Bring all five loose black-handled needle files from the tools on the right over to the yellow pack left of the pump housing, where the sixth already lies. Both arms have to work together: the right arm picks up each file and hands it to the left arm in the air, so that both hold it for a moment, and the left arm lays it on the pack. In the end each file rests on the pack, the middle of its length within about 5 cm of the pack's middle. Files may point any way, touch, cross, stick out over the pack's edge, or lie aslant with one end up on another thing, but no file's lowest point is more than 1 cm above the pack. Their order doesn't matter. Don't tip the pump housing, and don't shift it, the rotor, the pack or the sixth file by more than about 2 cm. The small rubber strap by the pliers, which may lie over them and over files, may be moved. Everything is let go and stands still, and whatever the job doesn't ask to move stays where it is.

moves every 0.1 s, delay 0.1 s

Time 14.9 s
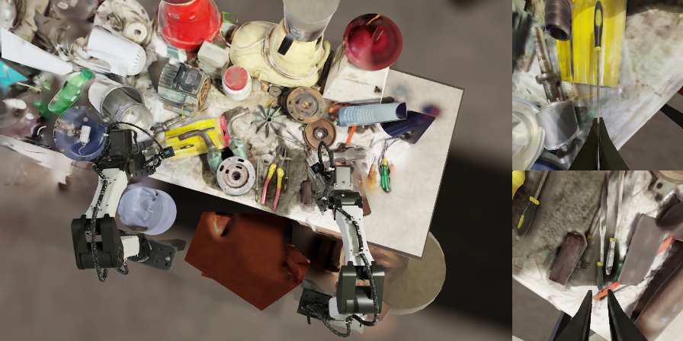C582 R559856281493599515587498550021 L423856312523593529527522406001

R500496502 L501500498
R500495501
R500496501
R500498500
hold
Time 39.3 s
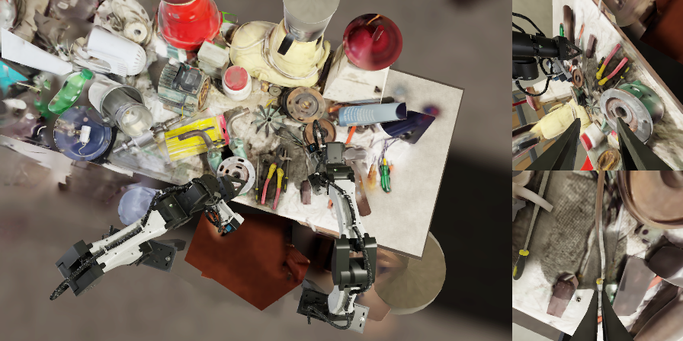C582 R555857295492599509589503545005 L493828286567568530439574470049

R461432476490485525496 L499500501
R441448463487482529496 L498500501
R429462457485481532496 L498500501
R419474456485480533496 L498500501500500500500
R416478458485480534496 L498500501
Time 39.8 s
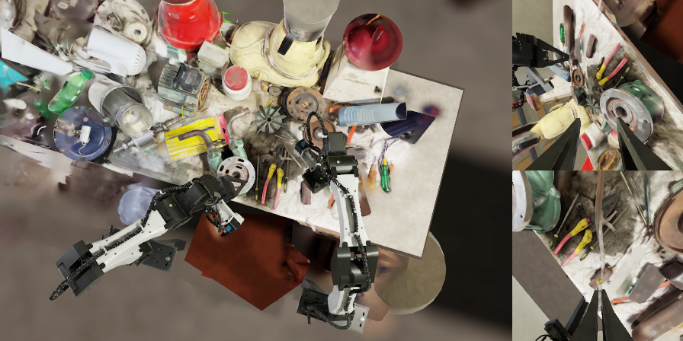C582 R543840292469595499578525558005 L493827286567568531439574470049

R422480464486483532496 L498500501
R429479469488485530496 L498501500
R444478475490489526496
R456477479492492522496 L499501499500500500500
R474478485494496516496
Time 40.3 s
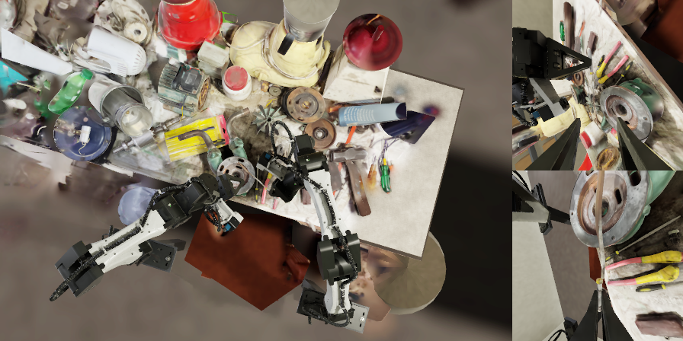C582 R515839281445580475549555568005 L492827287567568531440574469049

R485480489495498511496
R492482492496500508496
R494484492496500506496 L500502499
R495485492496501505496
R496486492496501505496
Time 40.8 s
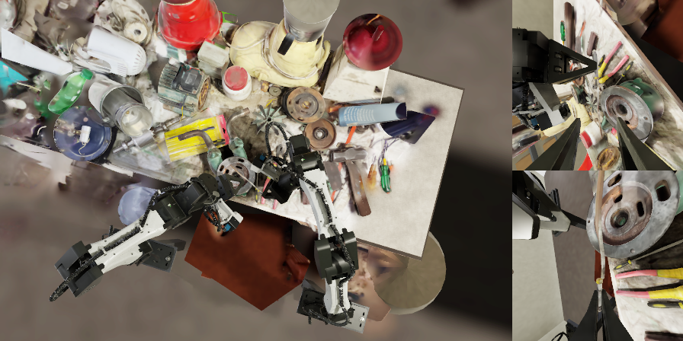C582 R510837279438573471540561568005 L492827287567567532440574469049

R496487493496501504496
R497489495498500503496
R499491498
R500494499
R500496500
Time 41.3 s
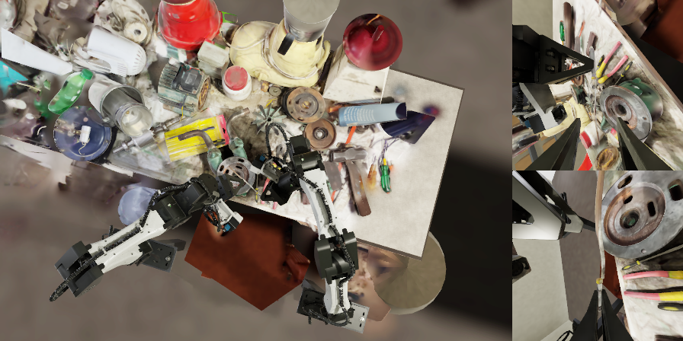C582 R509834277436570468538565565005 L492827286567568531440574469049

R501498501
R501498501
R501498501
R501498501
R501498501
R500498501
R500498501
R500498501
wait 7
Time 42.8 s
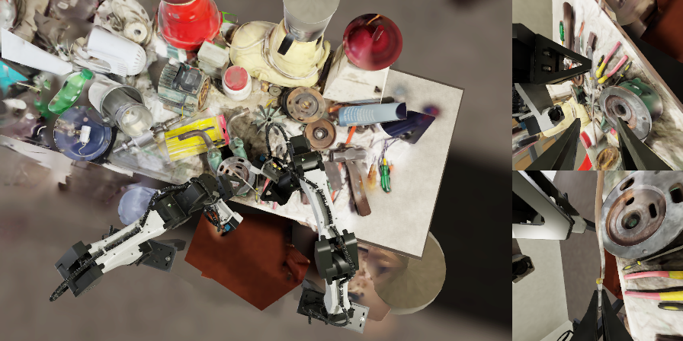C582 R509833277435569468538565566005 L492827286567568531440574469049

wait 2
L499502513500497501500
L498505525499494502500
L498507533498492503500
L499505537498491503500
L504495527500495501485
L506489518502497499485
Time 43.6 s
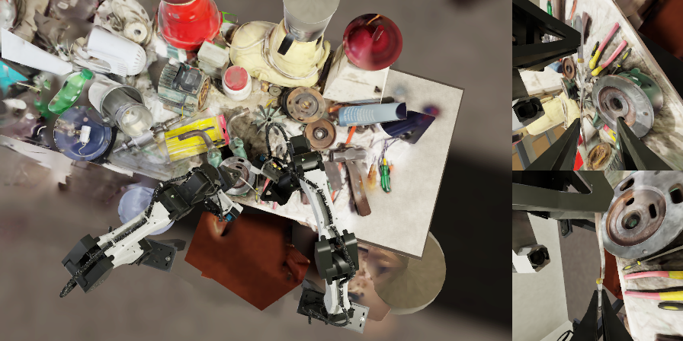C582 R509833277435569468538565566005 L489833293561572533439569462049

L506490510502499499491
L505492508
L505492508
L505492508
L504493507501499499465
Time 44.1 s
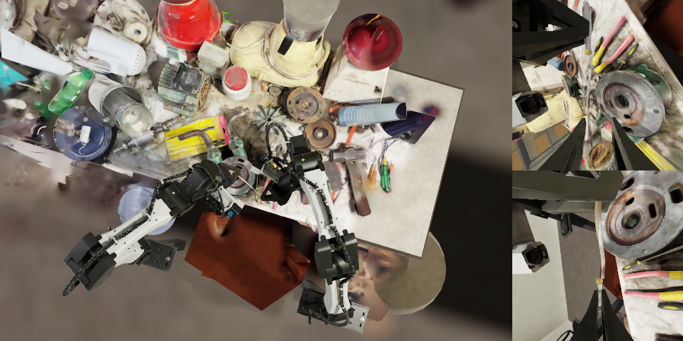C582 R509833277436570468538565566005 L490831296561571535440570461034

L501497504500500500465
L499500502500500501486
L499501502
hold
hold
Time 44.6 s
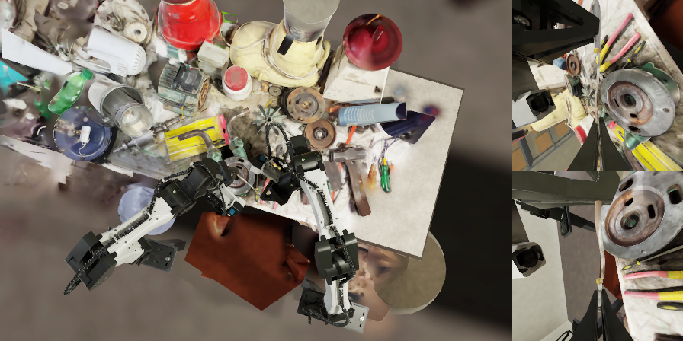C582 R509834277436570469538565566005 L491830297561571536441571462002

hold
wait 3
R501500499499500500522
R500500499499500500522
R500500499499500500516
L501500497
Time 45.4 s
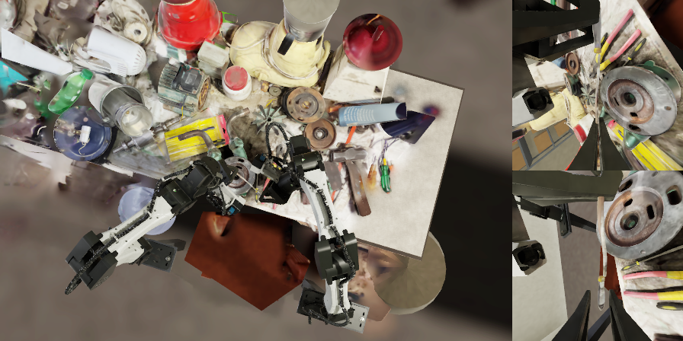C582 R509834278436570469538565566025 L491830298560571536440570461002

L501499497
L501499497
R508493502499501499500 L501499497
R515487505 L501499498
R522486508500509493500 L483503500494489499498
R528492508500517488500 L467507500489479498498
R529500506500525482500 L445509500485468496498
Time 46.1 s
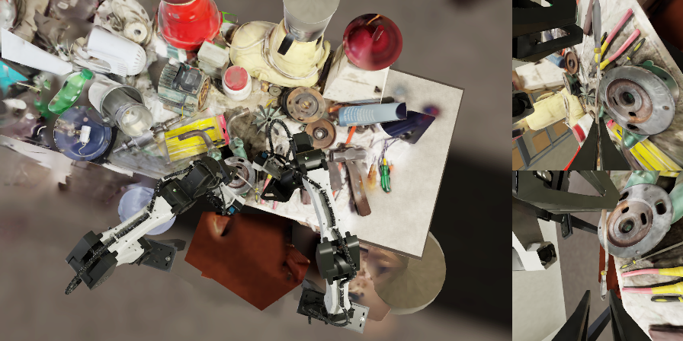C582 R511829279436571472541563566025 L489830298559572537442570458002

R526504507501530479500 L427513501482461496498
R523509513503532477500 L418516500481459496498
R522514518504534476500 L418518499480459495498
R523517520505536475500 L419519499481461495498
R522516519506536475500 L421519499482463494498
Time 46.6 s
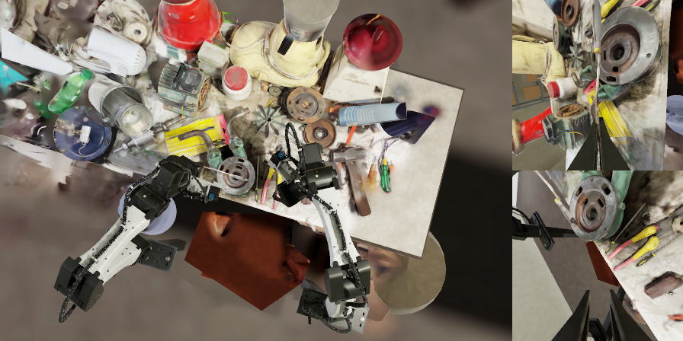C582 R519827279447584489571550550025 L466829302546574549471565430002

R522518519507536475495 L423520500485468494498
R522520521508537475495 L426522500486472493498
R522536520508537476500 L427529498486475493498
R521549520508536476500 L428534498486478493498
R517556518508531480500 L445553494478484492498
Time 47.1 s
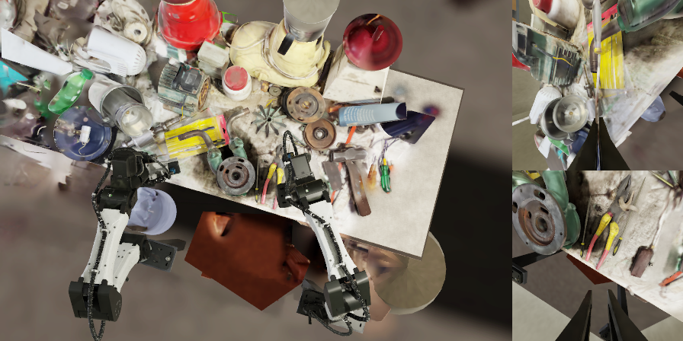C582 R525833280474596505595524518021 L430832309522579558516556418002

R513556521510526483500 L462567491472490490498
R510550521509520487500 L487561490474498489498
R508546520508516490500 L501544494481501490498
R507534517506511493500 L506517501493503493498
R506524515506508495500 L507504503499503494498
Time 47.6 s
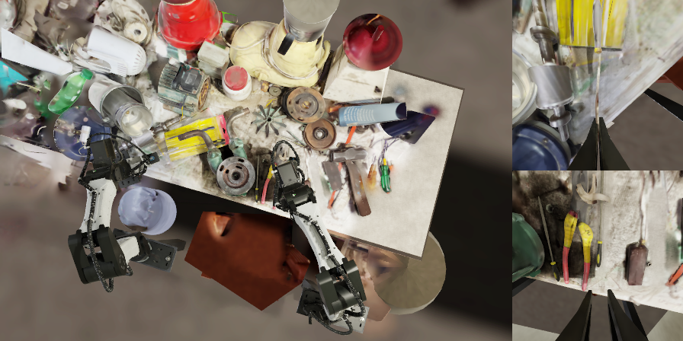C582 R528849281495599513600506493021 L411856306517594530536522409002

R505518512505505496500 L507499502501503495498
R505518509503504496500 L507499501501502495498
R505518507502504496500 L507499501501502495498
R505518506502503496500 L507500499500502495498
R504516505502503497500 L506500499500501496498
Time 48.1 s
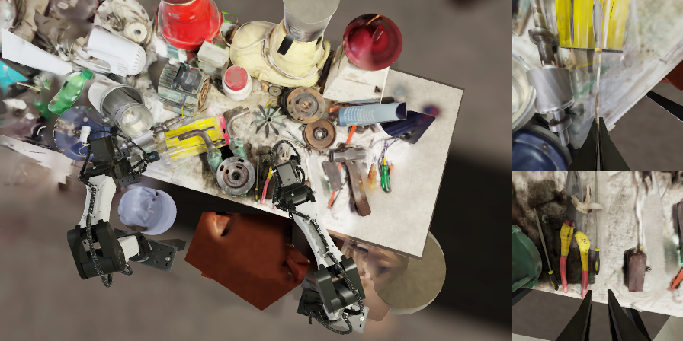C582 R528850283497599516599505489021 L411856307519594529535522409002

R502510504 L504501499
R500503505 L502501499
R499500504 L501501499
hold
hold
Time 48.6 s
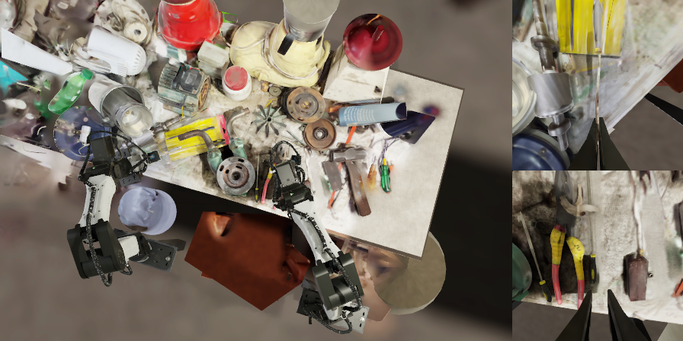C582 R529854284500598518599503487021 L413856307523593530535521409002

hold
R500500498
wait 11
R498503494498499500500 L507503502
R496505489497499500500 L514506506
R496511488496500499500 L521506509
R498516488494500498500 L525505511
R500517492494501498500 L523503513501497501498
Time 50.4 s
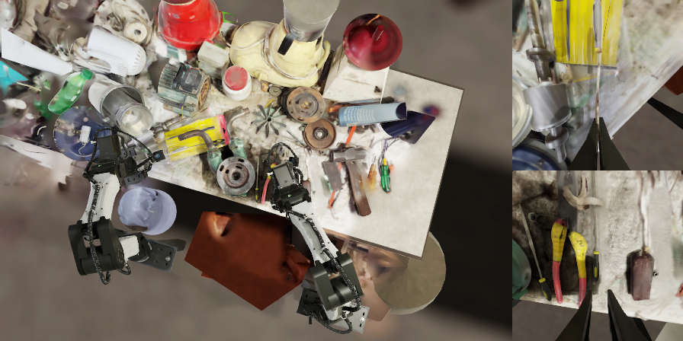C582 R528856283500599517599502488021 L418857308524593528533519408002

R502517494494501498500 L522501514501496502498
R500511497496501499500 L521500516502496502498
R498506500 L522498518502496502498
R498502506 L522497521503496502498
R499500511501501501500 L522496521504495502498
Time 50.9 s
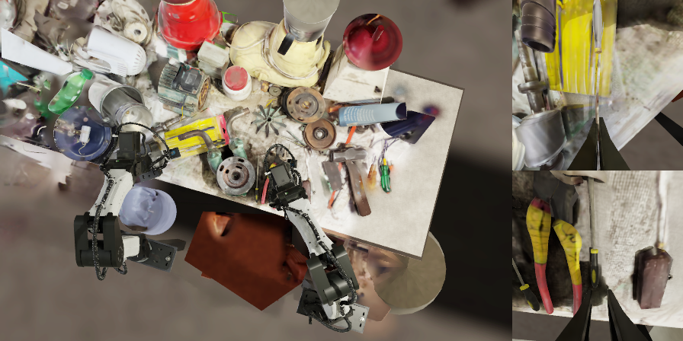C582 R528861281502599512599499488021 L428859310525593526532517407002

R499498518 L522497520504495502498
R501499522 L522496520504495502498
R501500523502501501500 L521497521503495503498
R504501521 L519498520503495505498
R505504515 L512501517502495507498
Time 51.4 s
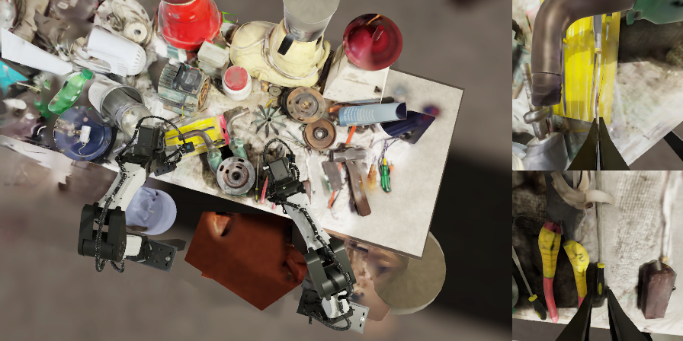C582 R527861286502599513599499487021 L439859315524594526532517407002

R504506511 L505503513501494509498
R504505508500500500479 L500501511501495507498
R504505507500500500479 L497500508501496506498
R505505506499500499493 L496499505501497504498
R505505506 L497500503501497504498
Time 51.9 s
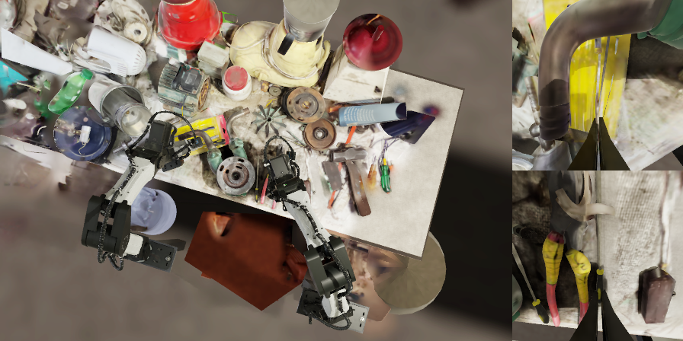C582 R527861287502599513599500487005 L442860318518595526534519408002

R505505506 L497500502501498503498
R505505504 L497500502501498503498
R505500496500500500496 L497500502501498503514
R504494491501500500496 L497500502501498503510
R503494479 L496486498504500501507
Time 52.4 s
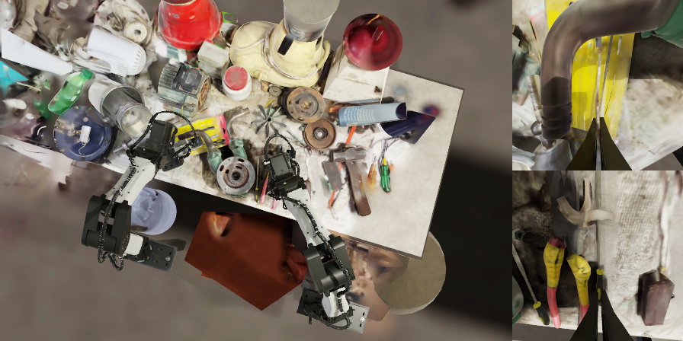C582 R527861289501599513599500487005 L442860318517595527535520408004

R503494467 L497471494507503498500
R502485462499498501496 L494446486509511498500
R500477463498496502496 L491427479510518498500
R496451475499489508496 L501426469512529499500
R493427484499482515496 L514430463512537499500
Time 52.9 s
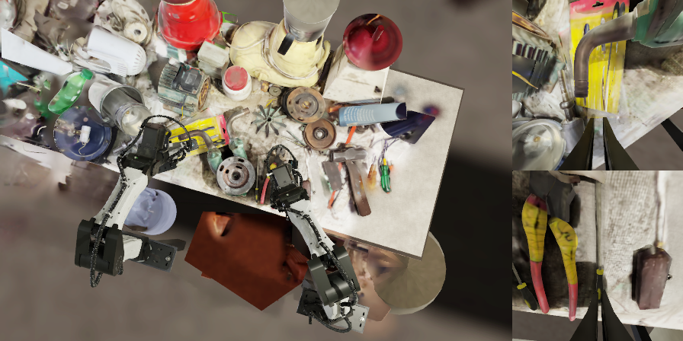C582 R529860280501599512599500489005 L439844316516592536529531409012

R485422491500473523496 L540454456514544499511
R479427497500466529496 L560473455516548499511
R473449492499461531496 L574488456518549498515
R467467486497457533496 L575499459519547497509
R463476485497456534496 L575499466521546496513
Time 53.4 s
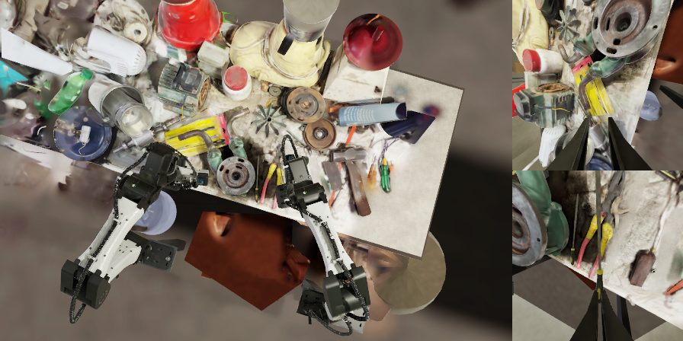C582 R525840280474596507595524520005 L456828302535585540481548415028

R461482488497456535496 L576494472524545493509
R462483489497458535496 L575490475526543492512
R463480488498460535496 L572491477525541492508
R469478487498467530496 L559493482521533493508
R475477486498473526496 L546494488518526494500
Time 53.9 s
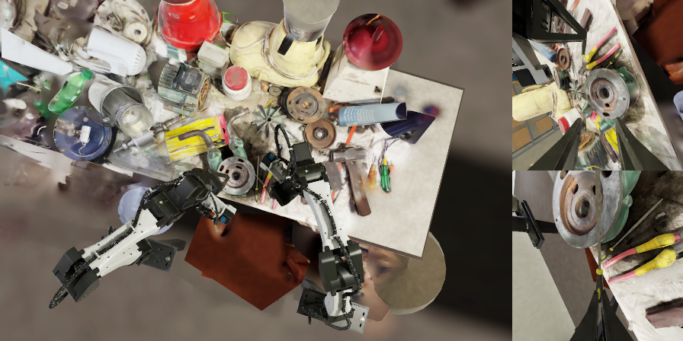C582 R516840280448584484566551556005 L481829289556576534445564446045

R484477486498483519496 L528493494513517494500
R489478487497490514496 L517493498509511494500
R492480488497496510496 L509494500506507495500
R493482491497498508496 L507496499504505496500
R494484492497499507496 L505497498503505496500
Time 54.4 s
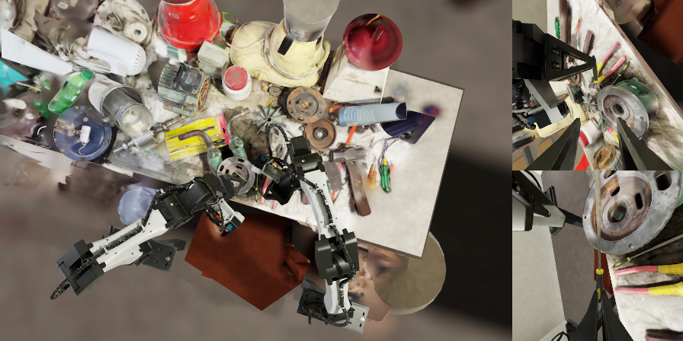C582 R511838279440575471542560568005 L492828286563571532438571466049

R494484492497500507496 L505497498503504496500
R495486494497500506496 L504499498502504497500
R496488497499501504496 L503499497501503497500
R498491499 L502498497500503498500
R500494500 L501498498
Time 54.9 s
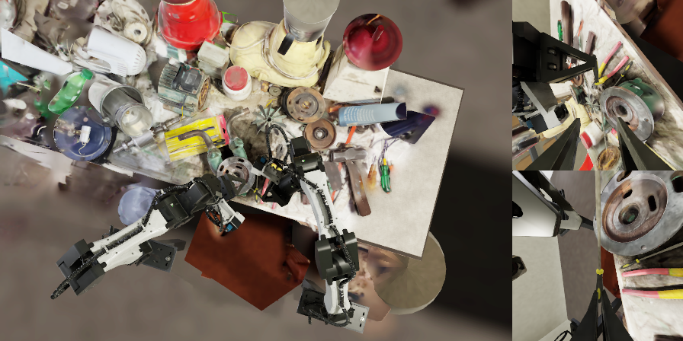C582 R509836277436570468538564566005 L493828287566568532439573470049

R501495500 L500498499
R501496500
R501496500
R500496500
R500497500
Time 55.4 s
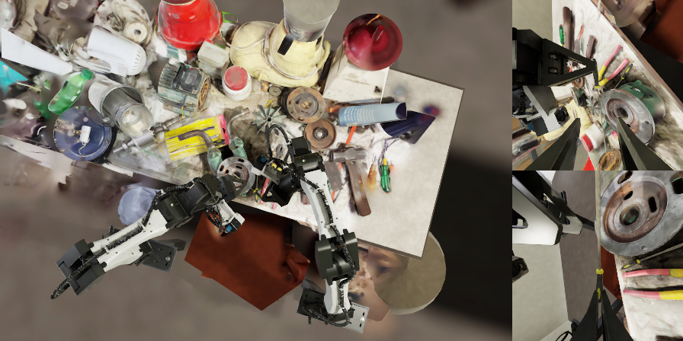C582 R509835277436570468538565566005 L493828286567568530439573471049

R500497500
hold
hold
R500503500
R501503500
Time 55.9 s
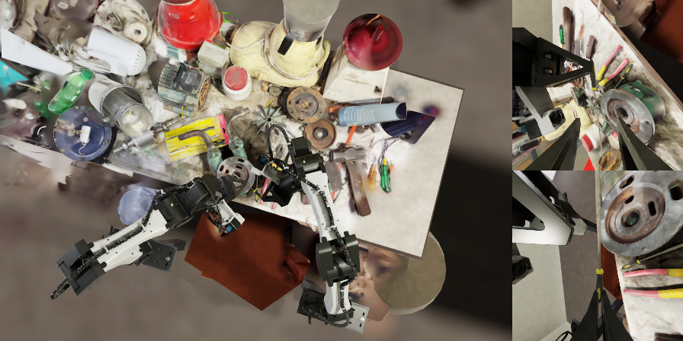C582 R509834277435570470538564567005 L493827286567568530439573471049

R500503500
R500503500
R501503500
R500503500
R500503500
R500503500 L494503514499495501500
R501503500 L489507528498490502500
R500502500 L486509538497487503500
L488511540496487504500
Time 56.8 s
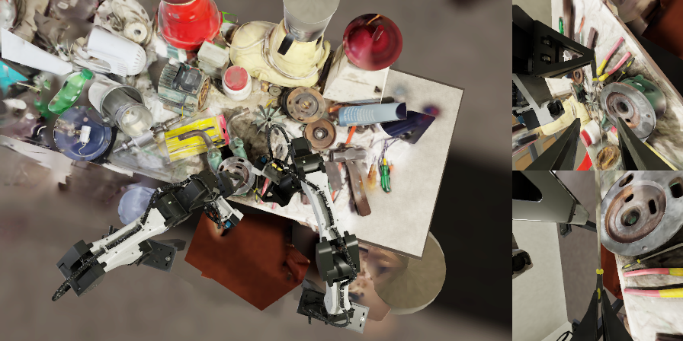C582 R509834276435570469538565566005 L491828290565568533440573467049

L495507528498492503484
L500501516499496501484
L502499507500498500491
L503499506
L503499506
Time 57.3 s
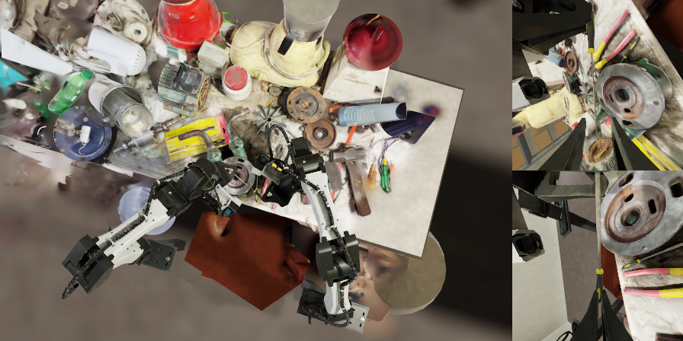C582 R509834277435570469538564566005 L488830297560571537441571461034

L503499506
L503499505500499500466
L502500504499499500466
L500501503499499500486
hold
hold
